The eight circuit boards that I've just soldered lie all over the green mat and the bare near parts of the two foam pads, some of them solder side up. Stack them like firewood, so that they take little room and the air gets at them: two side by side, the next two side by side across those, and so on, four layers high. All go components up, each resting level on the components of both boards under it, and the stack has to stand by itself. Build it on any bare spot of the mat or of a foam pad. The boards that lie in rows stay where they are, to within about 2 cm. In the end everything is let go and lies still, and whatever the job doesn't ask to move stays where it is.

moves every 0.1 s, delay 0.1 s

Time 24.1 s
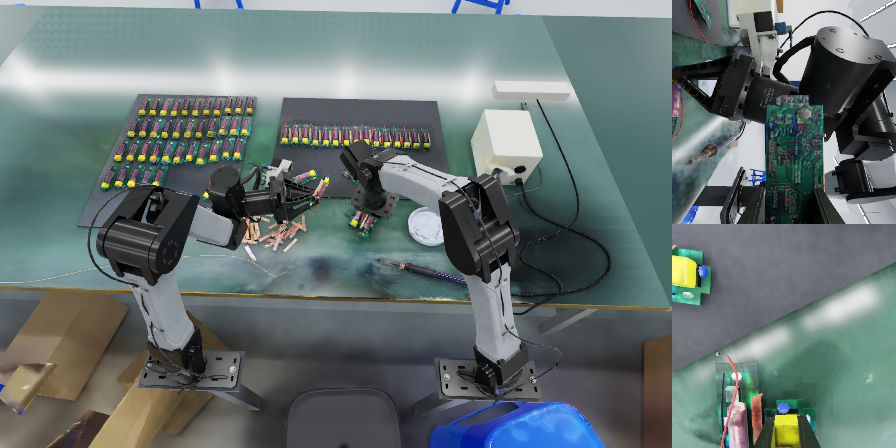C559 R528701386508596526590504456014 L492665372599500514500400501027

R501510498
R501512498497500499504
R501508498
R501504499
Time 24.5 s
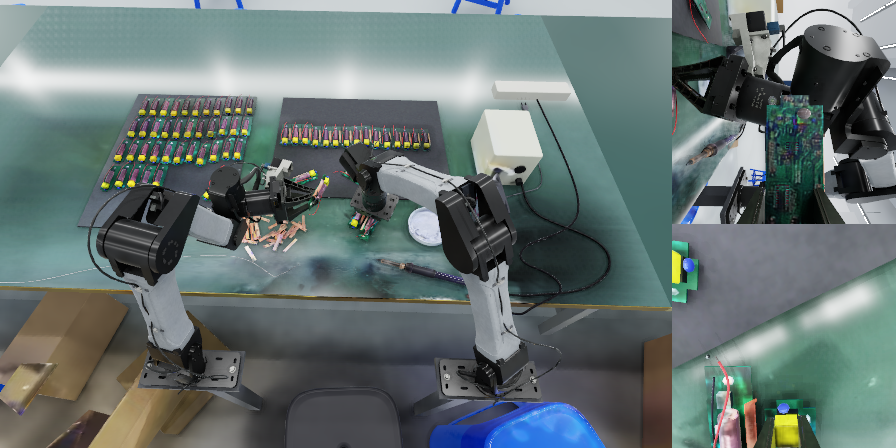C559 R528704385510597524590502456014 L492665372599500514500400501027

R500501500500500501490
hold
R500500500500500501504
R500500500500500501517
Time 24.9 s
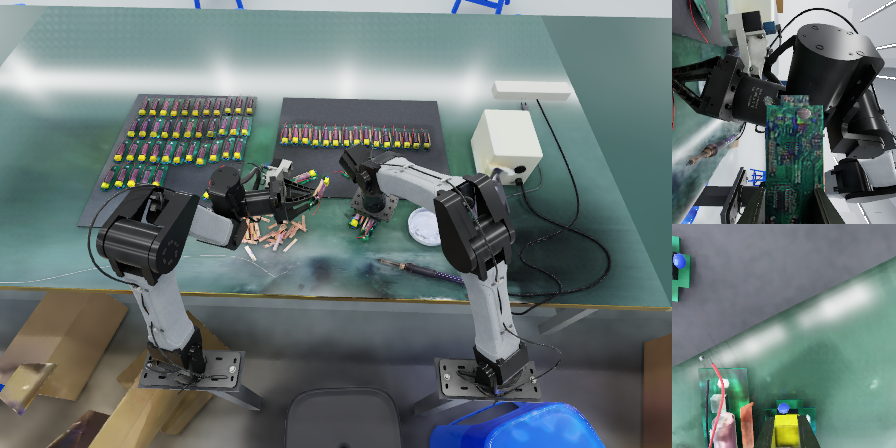C559 R528705385510597524590502456014 L492665372599500514500400501027

R500500500500500501517
R500500500500500501510
hold
hold
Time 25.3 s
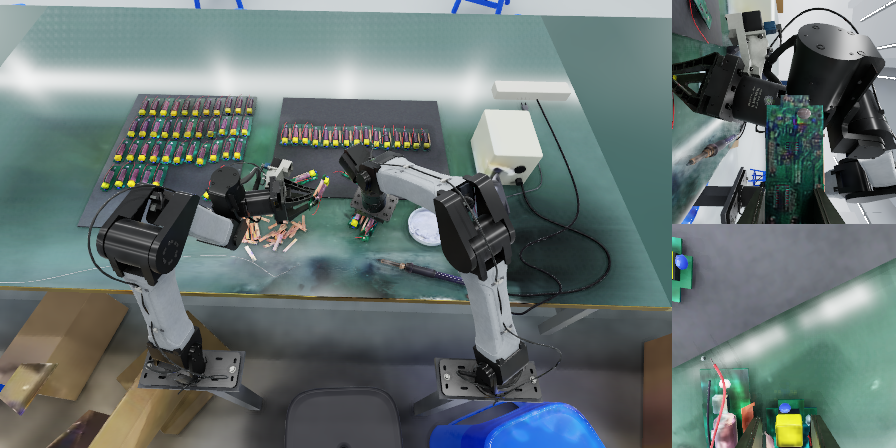C559 R528705385510597524590502456030 L492665372599500514500400501027

hold
R500493500501500501500
R499486501503500502500
R499476503505500503500
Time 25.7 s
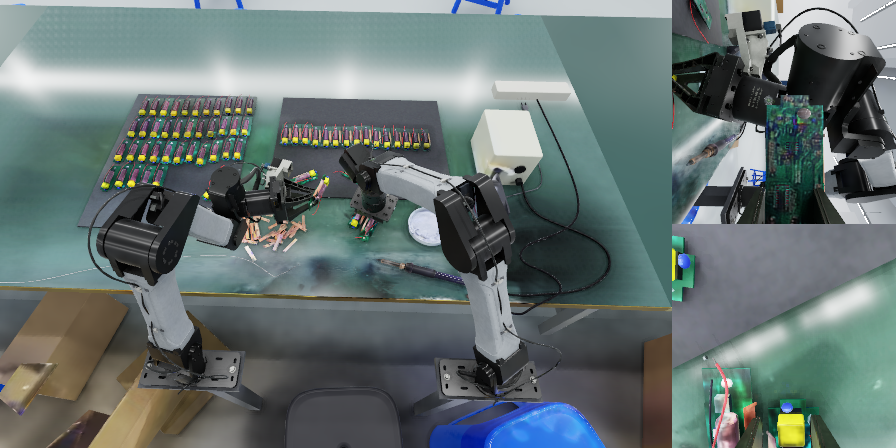C559 R528705385509597524590502456030 L492665372599500514500400501027

R498466505507501504500
R498461505507500506500 L503500502
R499462503507500508500 L506499505
R498463501507500512500 L511498508
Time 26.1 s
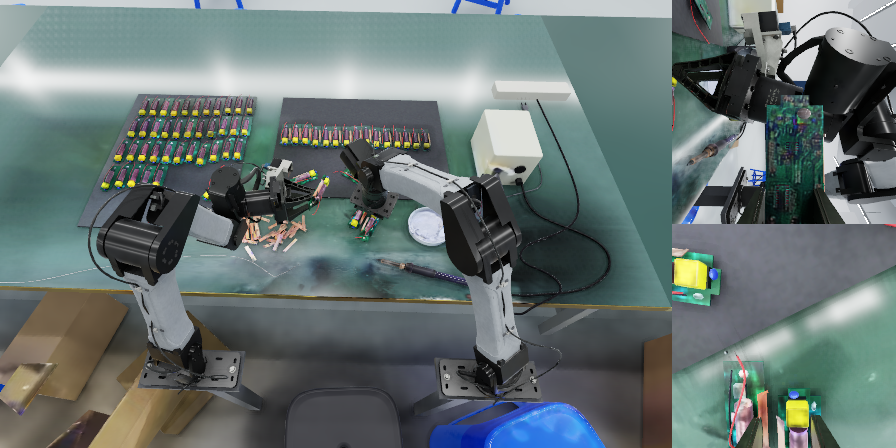C559 R527698386505596529590508457030 L492666372599500514500400501027

R498463500508499516500 L515495512
R500463500509499519500 L517492514
R500463500509498521500 L519490514503500499490
R499465498508497522500 L518491513
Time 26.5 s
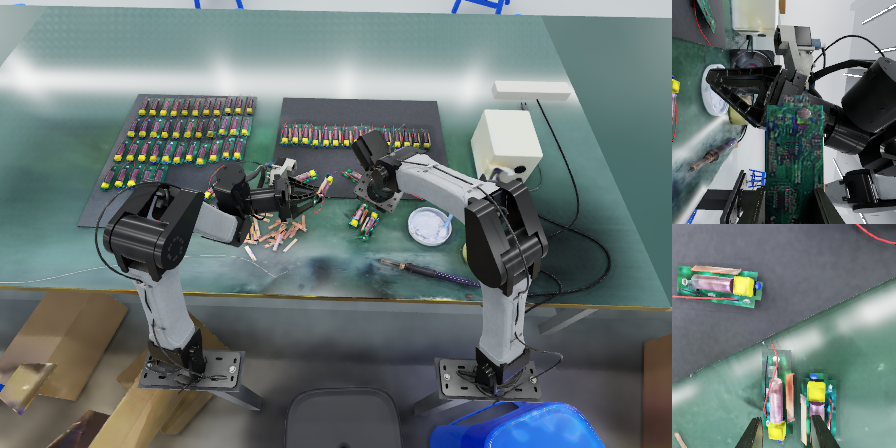C559 R526690387490592538587527458030 L494666375599501514500400502027

R498468496508496522500 L518491513
R497470495508496523500 L517491512
R496471495508496523500 L517491512
R495473494507496523500 L516491511
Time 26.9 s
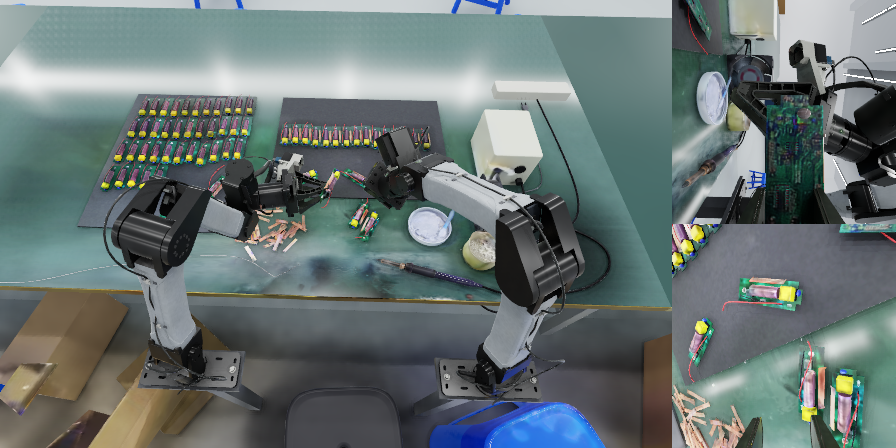C559 R525681388468582547578551464030 L498666378599501515500400502027

R495474494507496523500 L516492510
R495476494506497523500 L515492510
R495477493506496524500 L515492509
R495478493506496524500 L514493508
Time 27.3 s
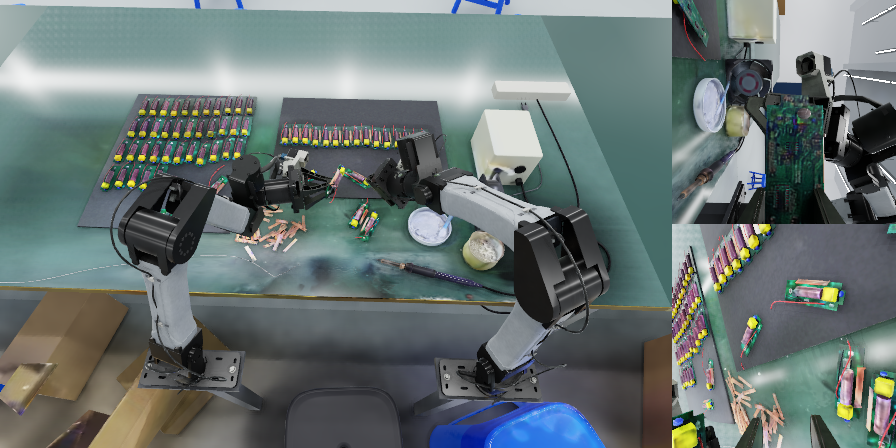C559 R523674389447564556562574474030 L501666381599501515500400502027

R495480492506496523500 L514493508
R496485491503497516500 L511493506
R497487491502497516500 L511493506
R497484494505497519500 L511493506
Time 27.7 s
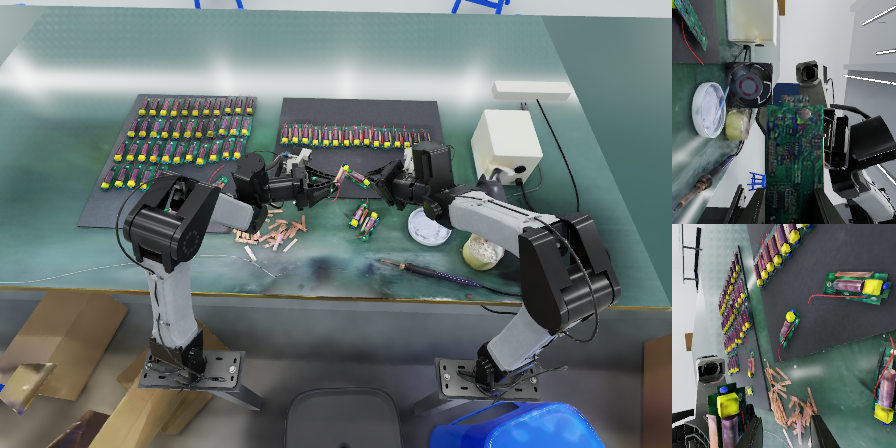C559 R521671389436550558548585481030 L503666382599501515500400502027

R499486495503498515500 L511493505
R499490493502497516500 L510494504
R498488495505497519500 L510494504
R498494495505497521500 L510494504
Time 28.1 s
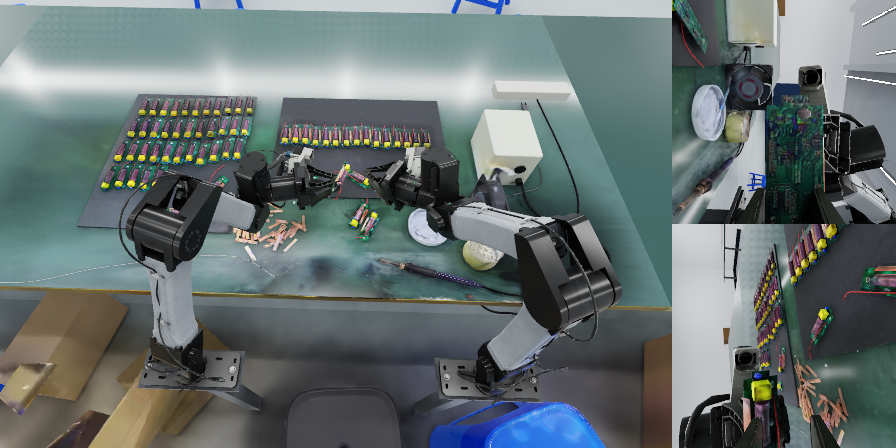C559 R520664389426526562529596494030 L504667383599501515501400502027

R498508494501496521500 L510493504
R499518494498496520500 L509493504
R500519495497496520500 L509493504
R501517496494497513500 L509493503
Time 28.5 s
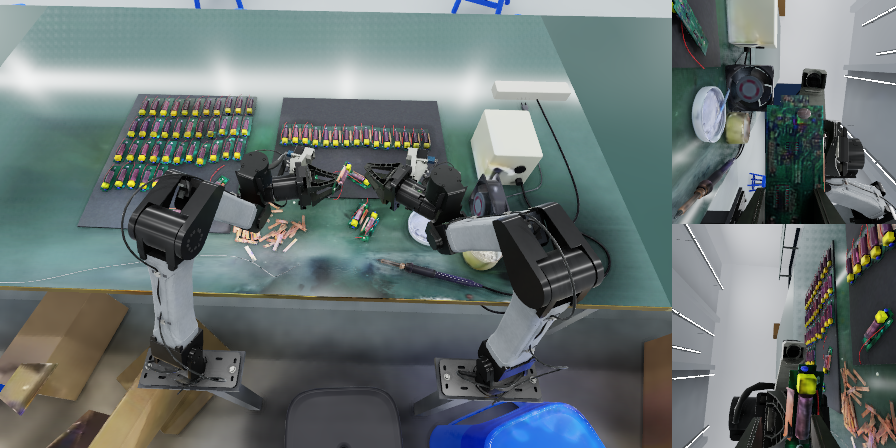C559 R519662389421503561508600506030 L505667384599501515500400502027

R502516497492498507500 L508493502
R503508499494499503500 L508492502
R503504500497499501500 L508492502
R503505500 L506494502
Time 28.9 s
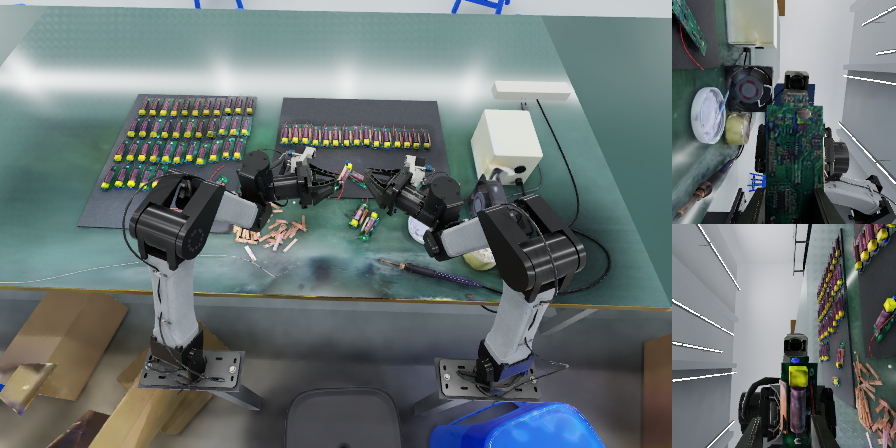C559 R518665388420498560499600502030 L506666384599500515500400501027

R502505500 L503497501
R501505500
R501505500
R501504500
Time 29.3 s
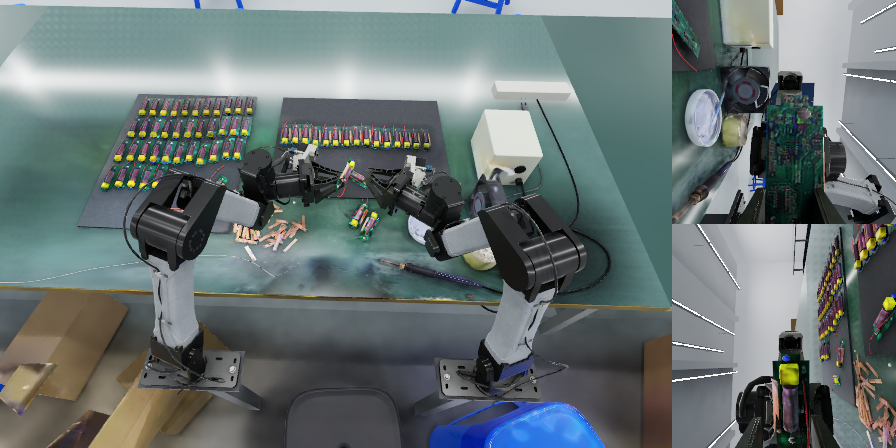C559 R519665388420498559499600501030 L507665384599500515500400500027

R501503500
hold
hold
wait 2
R503500508498501499518
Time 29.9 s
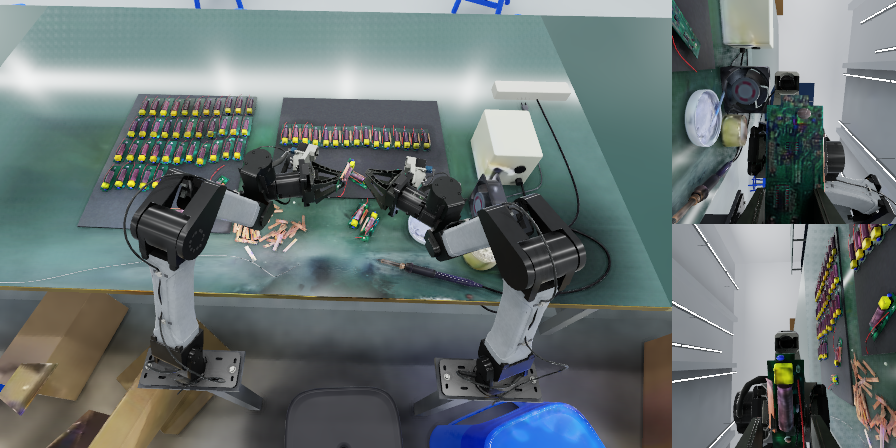C559 R519666388420499559499600500030 L507665384599500515500400500027

R506499516497501498518
R497493518500501499509
R487484517505500501500
R484486511505499501500
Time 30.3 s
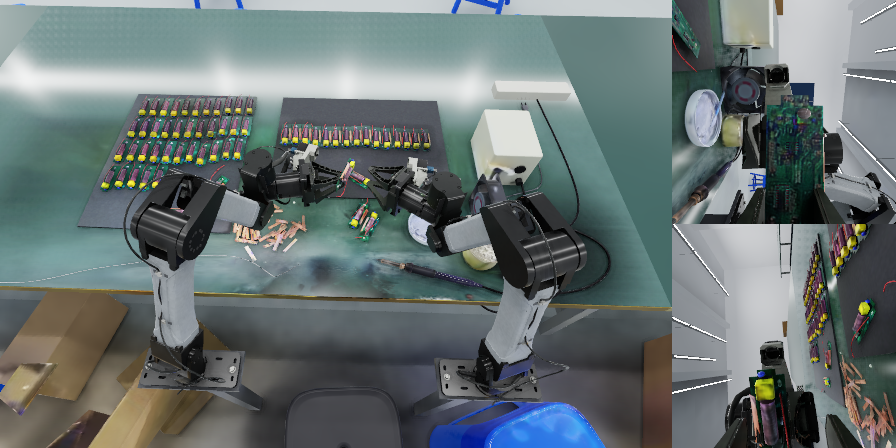C559 R521669391421505560501600494048 L507665384599500515500400500027

R483489509504500500500
R482489507504500500500
R482487508504500501500
R487487507504501501500
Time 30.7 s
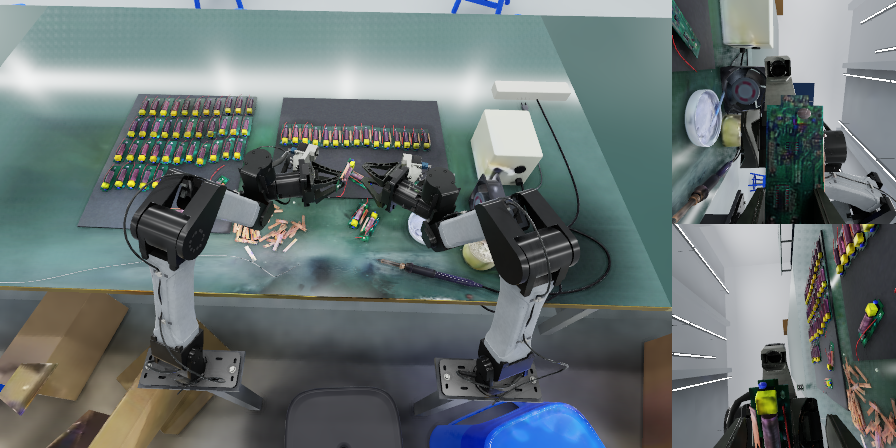C559 R517669393420505559501600494048 L507665384599500515500400500027

R488488507504501501500
R487488507504501501500
R485488508504501501500
R484488508504501501500
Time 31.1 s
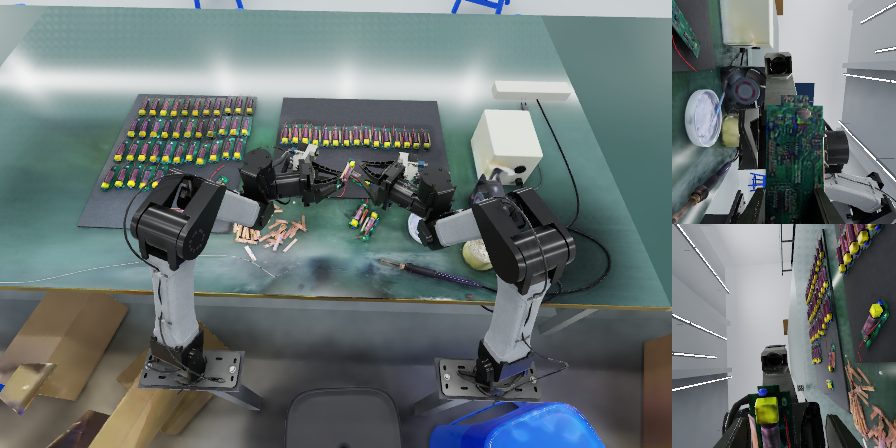C559 R515669394420504559501600494048 L507665384599500515500400500027

R487488507504501501500
R490488506504501501500
R492488505503501501500
R492488504503501501500
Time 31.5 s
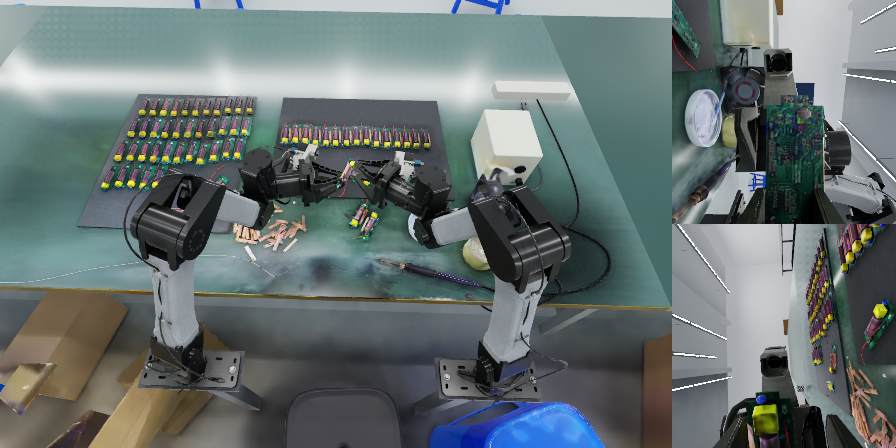C559 R513668395420504560501600495048 L507665384599500515500400500027

R494490503503500501500
R497494502
R499496501
hold
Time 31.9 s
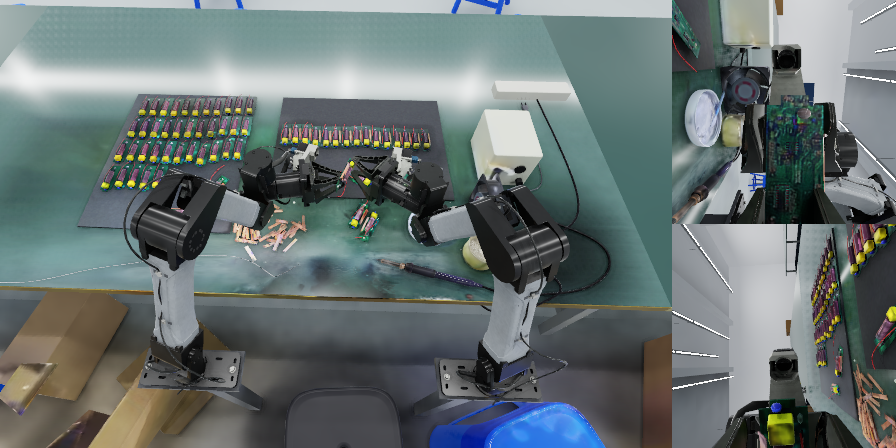C559 R512666396420502560500600497048 L507665384599500515500400500027

hold
hold
R500499500501500500460
R500499500501500500460
R500499500500500500482
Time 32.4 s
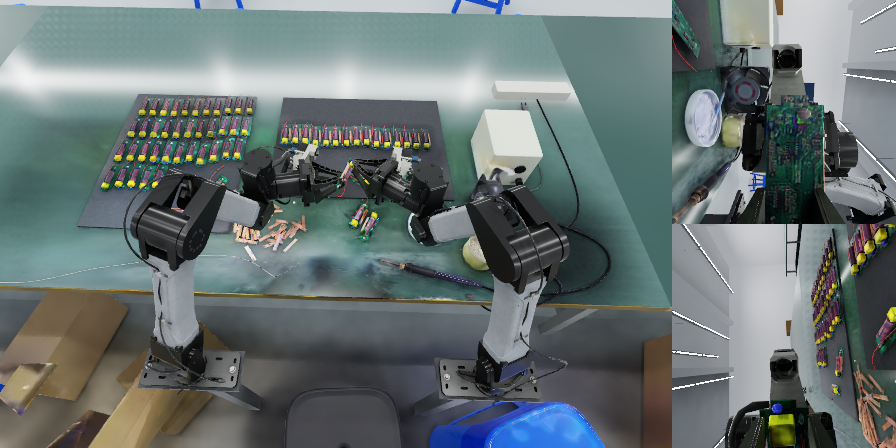C559 R512666396420502560500600497020 L507665384599500515500400500027

R500501499500500499495
R500501499500500499495
R500500500500500499495
R500501500500500500504
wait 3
L500499500501500500538
L500499500501500500538
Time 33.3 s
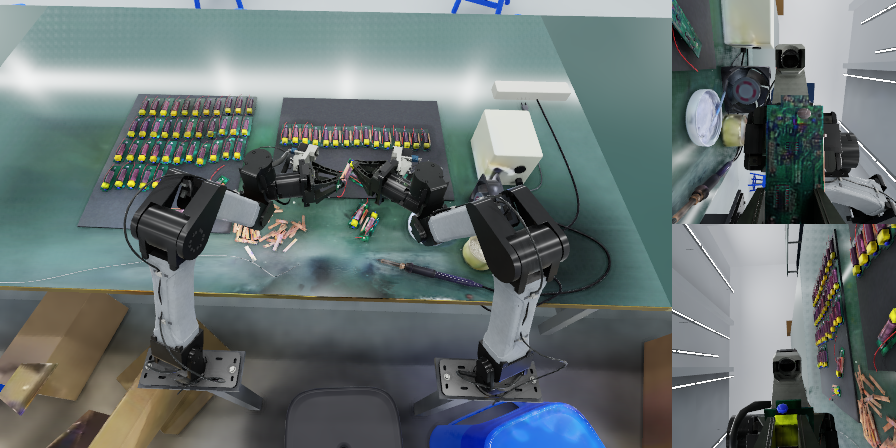C559 R512666396420502560500600498014 L507665384599500515500400501042

L500499500501500500522
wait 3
R506501495 L493499501
R512500491 L486499502
R520501485 L476500503
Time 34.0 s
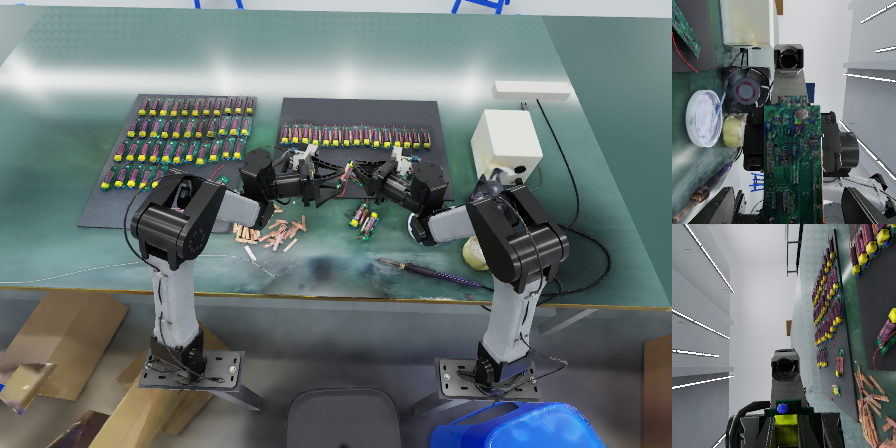C559 R512666395420502560501600497014 L507665384599500515500400500063

R525499481 L469501503
R525492485502499499500 L464504503499500502500
R520487489504497498500 L464508501499501504500
R513491491506495495500 L460511499501502506500
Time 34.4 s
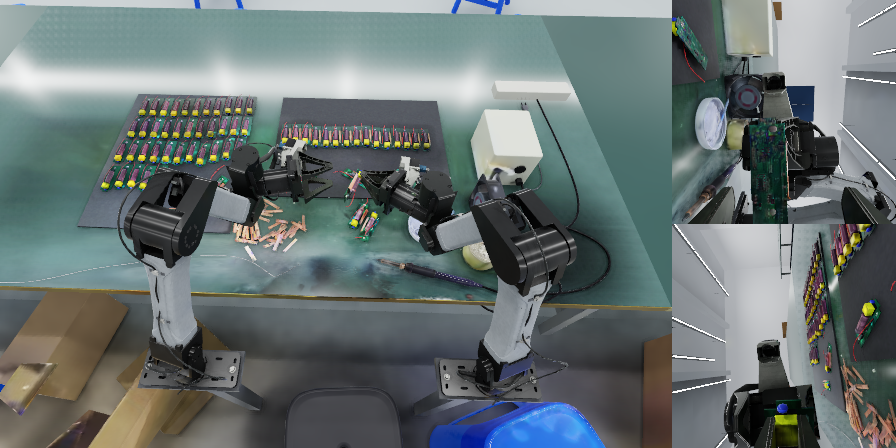C559 R517670392421505561502600495014 L498666388599500517501400499063

R509499491506493493500 L457509498504503507500
R508501491506493492500 L460504496508503506500
R506502492507491490500 L461499497513504508500
R505502494509490488500 L461498498515504510500
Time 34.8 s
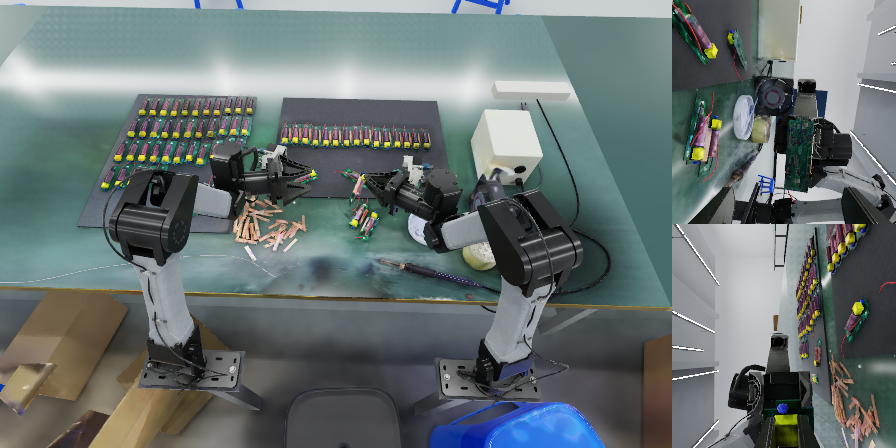C559 R519673390418511556511599496014 L484675390598513517511401509063

R503496496511490489500 L463491501521505509500
R501491499514488489500 L461487505527505509500
R501492500514487488500 L460490506528505510500
R502491500514489489500 L465490507528505509500
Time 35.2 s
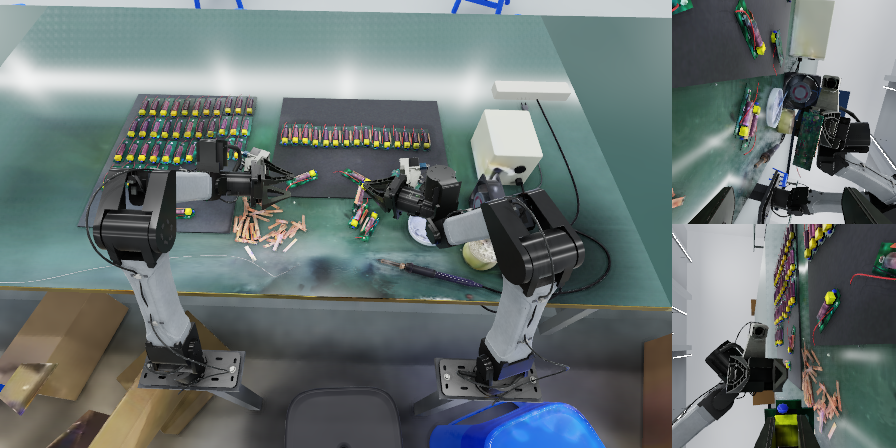C559 R519678389415520549523597500014 L474678390596524514522403510063

R501492500515488488500 L464496509528505510500
R500493501515487487500 L461506509523504513500
R501489502515489490500 L467512508519503511500
R501489503516488489500 L464516509518503513500
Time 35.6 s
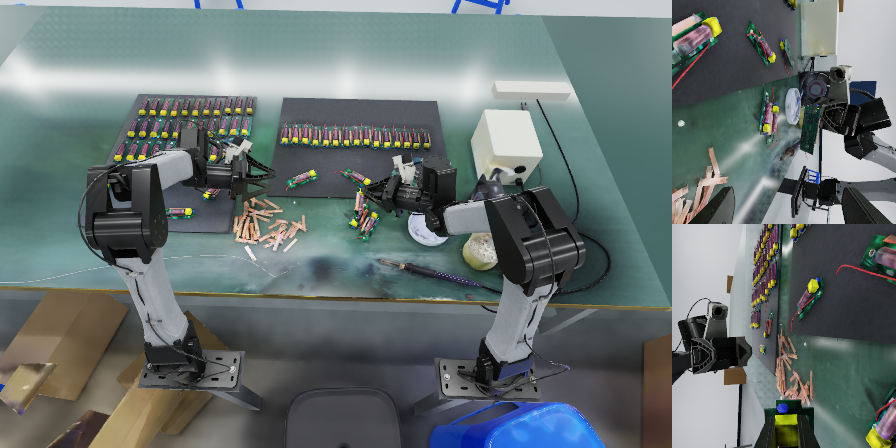C559 R518681389413531539538592512014 L461677392593533516534407490063

R502494502514487487500 L462516507515503515500
R502492503514489490500 L469513507512502512500
R501491505516488490500 L467514507513501513500
R501497503514487487500 L465516505510501514500
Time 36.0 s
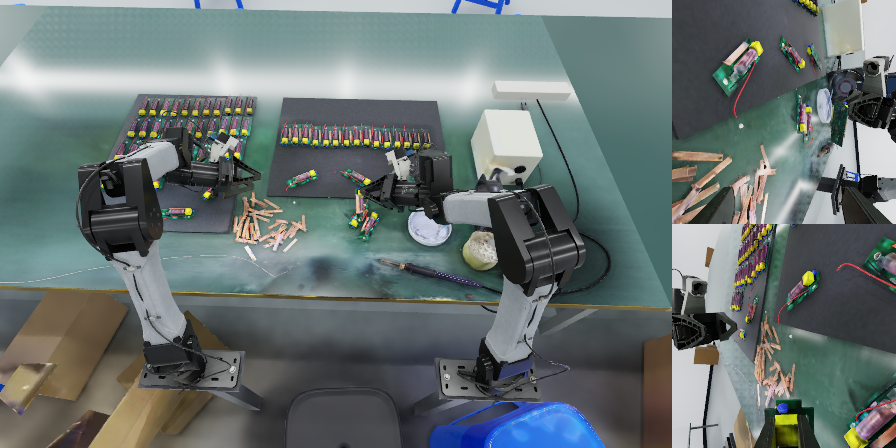C559 R517683389414540532548585522014 L452680394588543519546414477063

R500500503514485485500 L460517505509501516500
R499502505516484484500 L457519506509500518500
R500504506517484483500 L460518505510501518500
R498505506517484482500 L463517503509501518500
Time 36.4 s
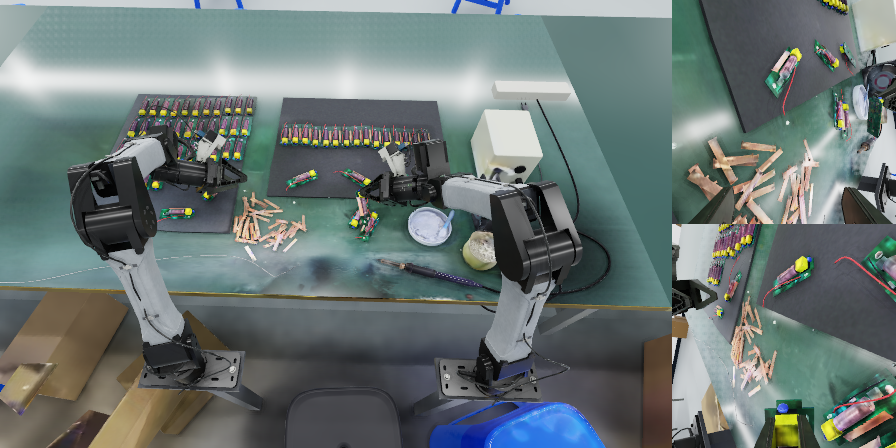C559 R518685389419553523558573535014 L440684397580555524560427468063

R497504505516484482500 L465516503508500518500
R496504505516484482500 L465515502507500518500
R498504505515484482500 L467512502507500518500
R499505505515484481500 L469510501508499519500
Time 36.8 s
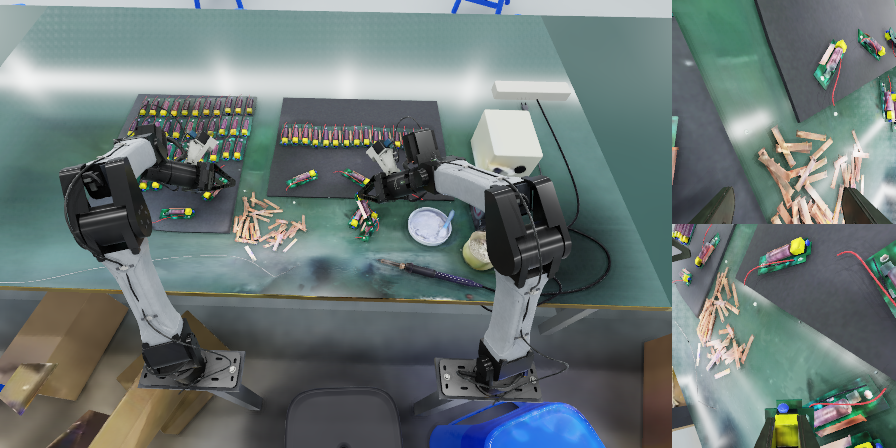C559 R517687389426565518564559550014 L432688398570566528571440462063

R499505505514484481500 L471507501508499519500
R499505505514484481500 L474505496507499518500
R500502505511489487500 L481501493504499512500
R501502505510489487500 L482499493505499512500
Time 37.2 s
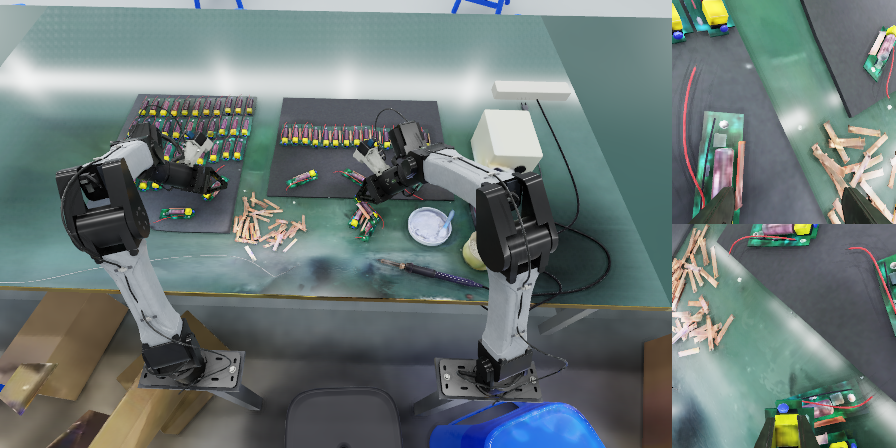C559 R516689389438577515564539566014 L424692401557575534580459457063

R502503504508490486500 L483499493506498513500
R501502504507491489500 L486498492504498511500
R500502503507490489500 L487497492504498511500
R501502502507490487500 L488498493505499512500
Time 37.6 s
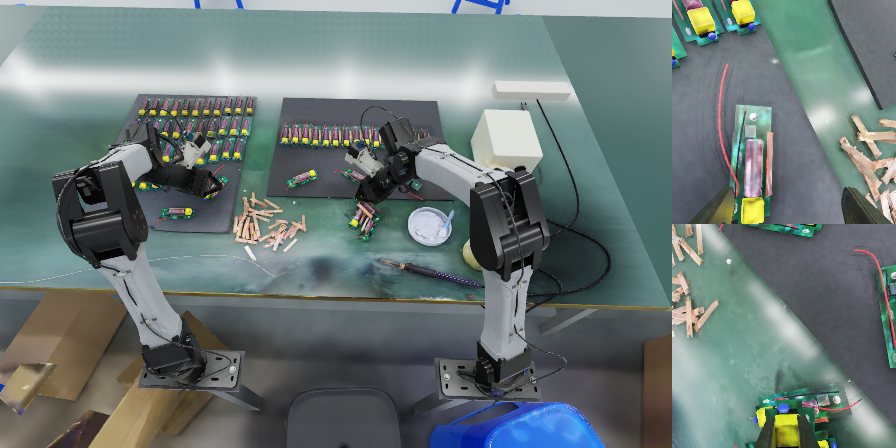C559 R516690390448584514561524576014 L420693402546579540585474454063

R501501503507491488500 L489498492504499511500
R500501502508490487500 L489498491505499512500
R502501503508489484500 L491498492506499514500
R502501503508487482500 L493498492506499516500
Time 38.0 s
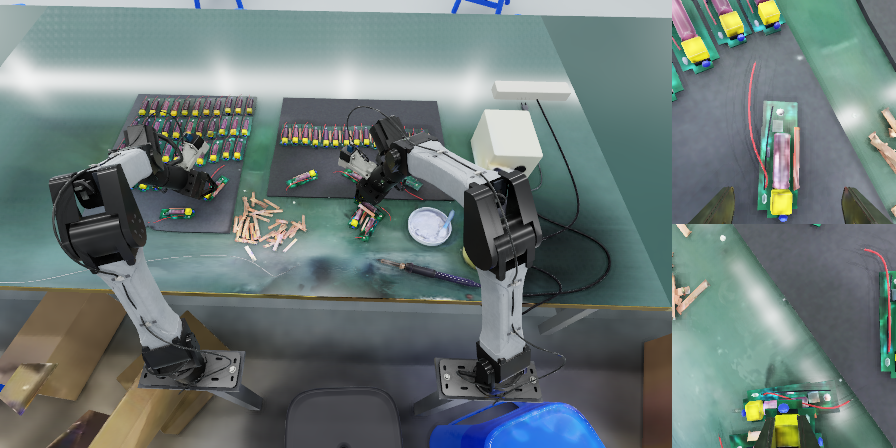C559 R516691389459590515554511583014 L416694402534581547588490453063

R502501504509486481500 L494498492506499517500
R503501504508491487500 L495499491504499512500
R504501503505495492500 L496499489501498507500
R504500503502498496500 L497499490499498503500
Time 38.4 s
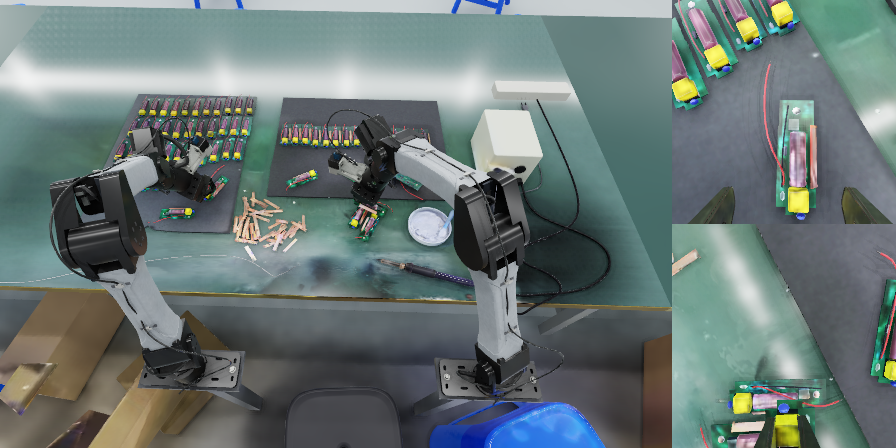C559 R516691390471594517545498589014 L415694402524582552588504453063

R503499502 L499497491
L501496492
L502496492
L502497494
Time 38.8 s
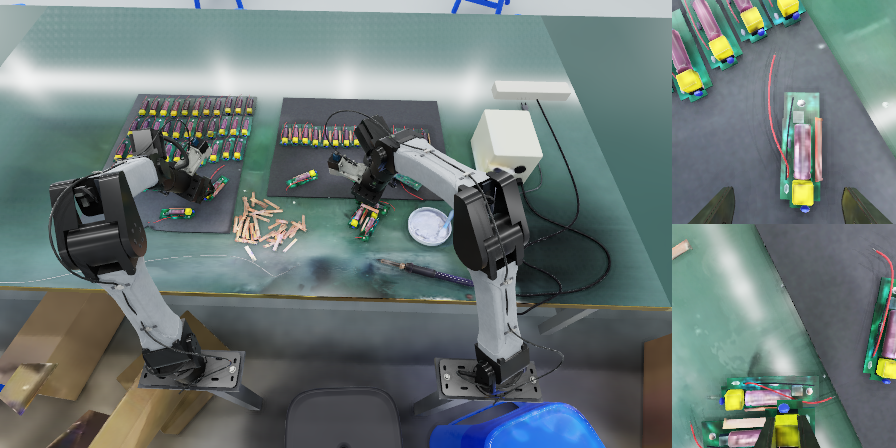C559 R517691390473594519544495590014 L414694401521583552588506454063

L501499495
L501501497
L501501498
hold
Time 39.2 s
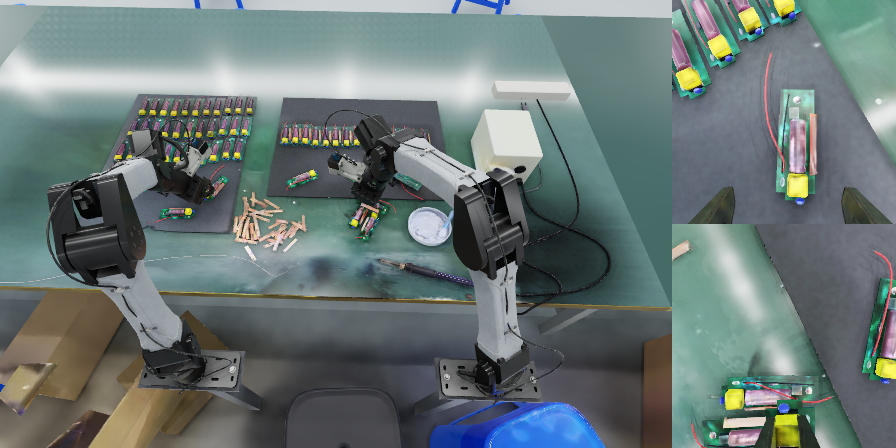C559 R517691390473595518544495590014 L414693400521583552588506454063

hold
R499505500498501500500 L501505499499501499478
R499510499497501499490 L502509498497502499478
R499514498496501499490 L502513497496501499490
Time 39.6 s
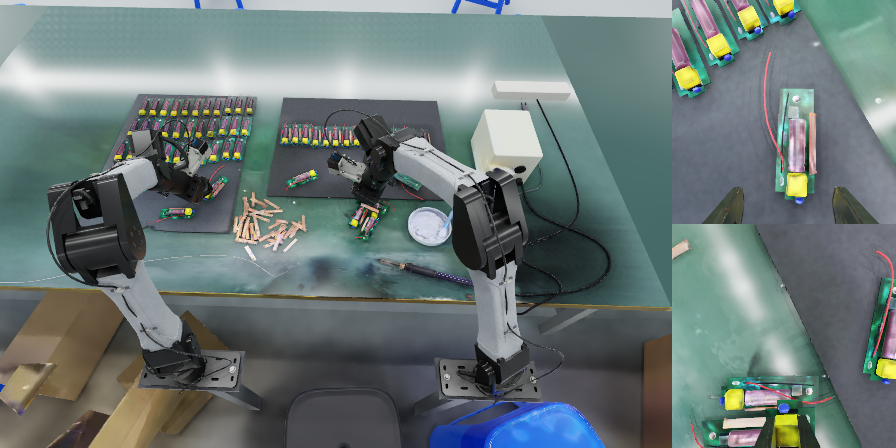C559 R517692390473595518544495590014 L414694400521583551588506454048

R500514497496501499504 L502515498496501499500
R500511498497501499500 L501517499496501498500
R499506499498501500490 L501517499496501499500
R499505499 L501520499495501498500
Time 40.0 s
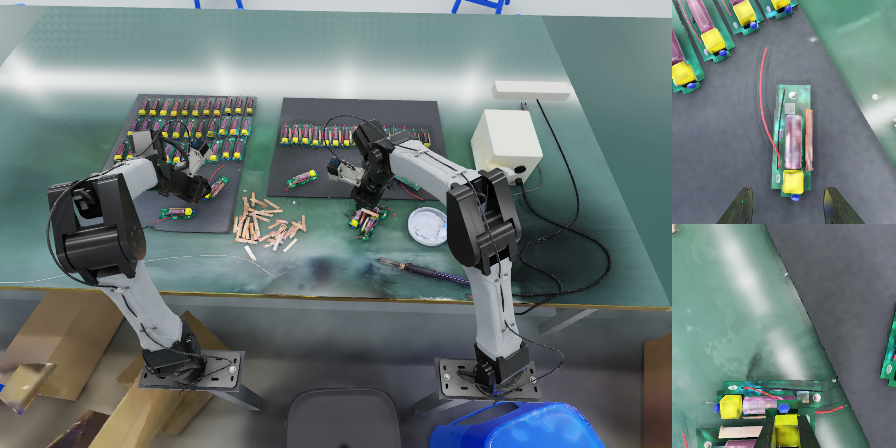C559 R517696390475596514544498590014 L415694399522584550588505453042

R499506499498501500504 L501522498495501498500
R500508498 L501523498495501498500
R500510498498501500490 L502523498495501498500
R500507498 L501521499495501498500
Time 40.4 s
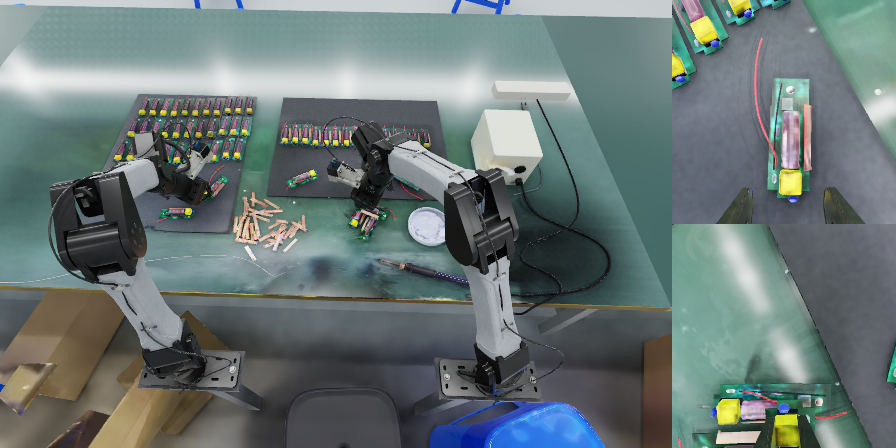C559 R517698390476596513544499590014 L415697399522585548588503453042

R500506498498501500504 L501518499496501498500
R500505498 L501515500497501499500
R499504498499501500490 L501513500497501499500
L501513500497501499500
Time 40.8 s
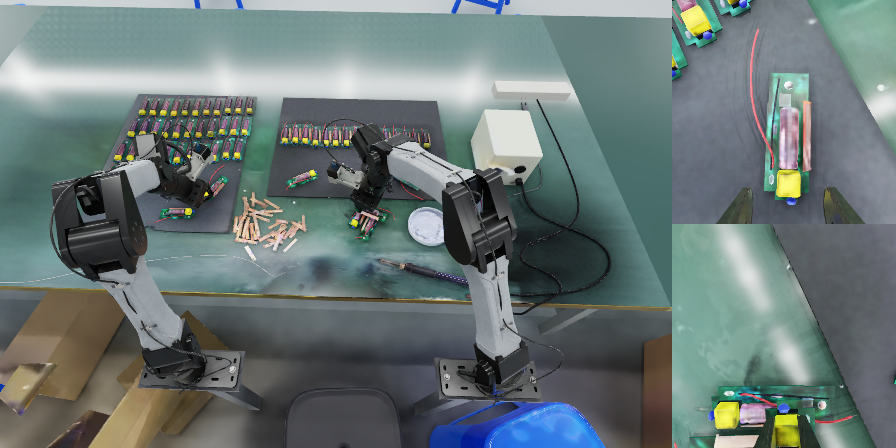C559 R517700389477597512544500590014 L415698398523585547588502453042

R499500499500501501504 L501513500497501499500
L501510501
R499501498499501501490 L501504502
R499500499 L500500503
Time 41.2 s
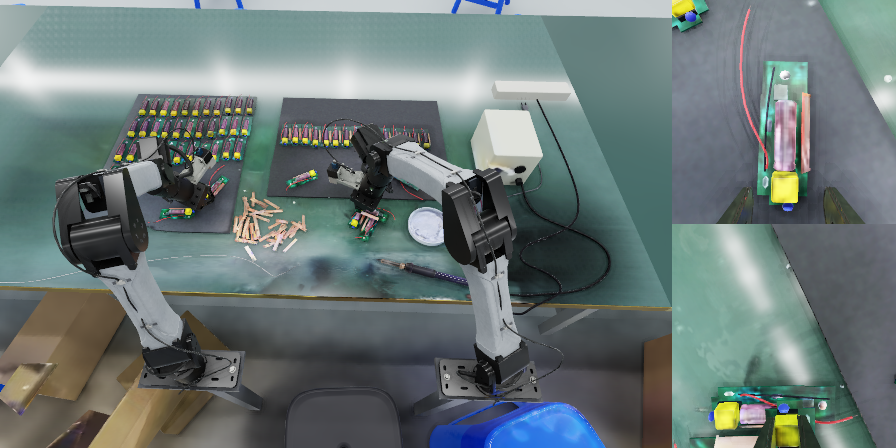C559 R517700389477596512544500590014 L415702398523587544588500453042

R499500499500500500504 L500497504
R500500499 L500497504
R500501499500500500490 L500497503
hold
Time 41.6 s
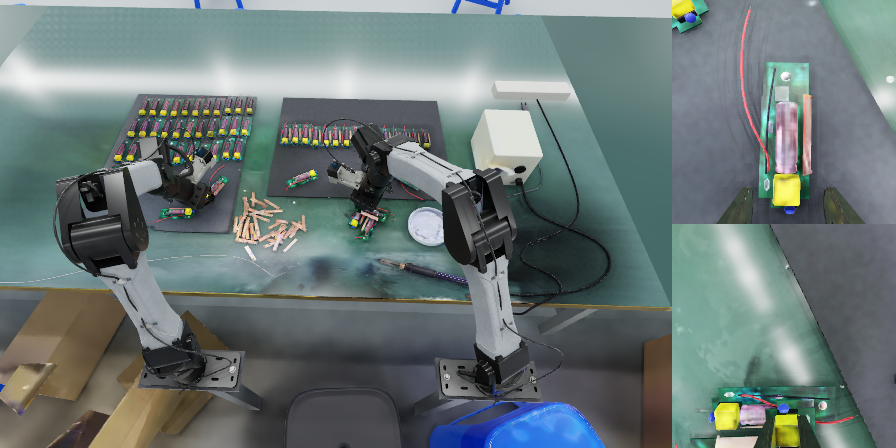C559 R517700389476596512545500589014 L415702398523587544588500453042

R500501498499500500504
R500501498
R500501498499499500490
R500501498499499500516 L500500500500500500466
